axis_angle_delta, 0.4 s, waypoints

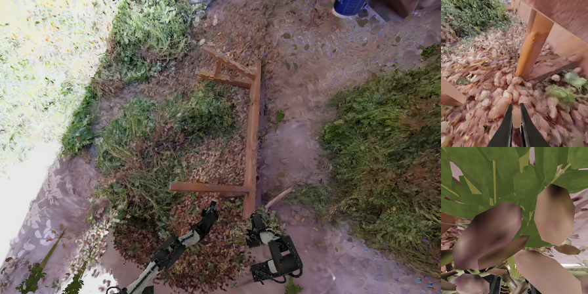R 173 -266 80, 1 42 -91, -100 3 0, 29. L 406 -120 56, 80 -40 -45, -47 -88 -5, 11. Camera 70 -101 1520, 44 -8 -89, -18 -98 0

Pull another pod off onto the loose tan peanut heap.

right position: 0.0 0.0 0.0; rotation: 0.10 -0.11 -0.99 0.1; gripper: 0.0
left position: 0.7 -0.2 -0.3; rotation: -0.97 -0.09 -0.23 2.4; gripper: 1.0
